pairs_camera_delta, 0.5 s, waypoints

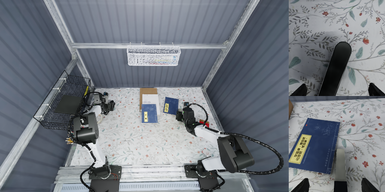R 298 133 935, 6 -26 96, 100 7 -4, 69. L -309 86 1025, 9 1 100, 100 4 -9, 85. Camera 913, 0 -63 -78

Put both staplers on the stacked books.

R: position x=+8 y=+17 z=+10 rotation rx=-1.4 ry=+1.7 rz=+0.7 grip=+1 | L: position x=-5 y=-16 z=-10 rotation rx=+4.6 ry=-0.6 rz=+1.7 grip=+1
